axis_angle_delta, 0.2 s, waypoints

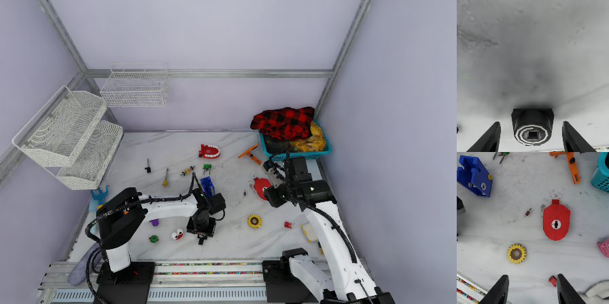R 227 -235 222, 44 25 -86, 50 -87 0, 49. L 139 32 20, -15 3 -99, -19 -98 -1, 61. Camera -105 -70 883, 62 -1 -79, -1 -100 1

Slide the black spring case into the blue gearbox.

right position: 0.0 0.0 0.0; gripper: 4.8
left position: 0.0 0.0 0.0; rotation: -0.96 -0.29 0.04 0.1; gripper: 5.8
